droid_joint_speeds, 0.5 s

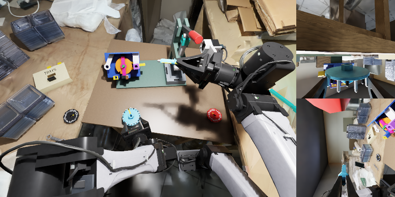R joints -8 56 40 11 -73 85, 265 -100 316, 41 91 -1, 0 -1 -100, 7. L joints -85 99 43 -54 -57 65, 164 59 50, 82 27 -51, -32 95 -1, 65. Camera 32 10 599, 41 -4 -91, -6 -100 1

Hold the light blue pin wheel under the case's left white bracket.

[0.00, 0.00, 0.00, 0.00, 0.00, 0.00, 1.00, 0.00, -0.02, 0.02, 0.01, 0.00, 0.00, 0.74]
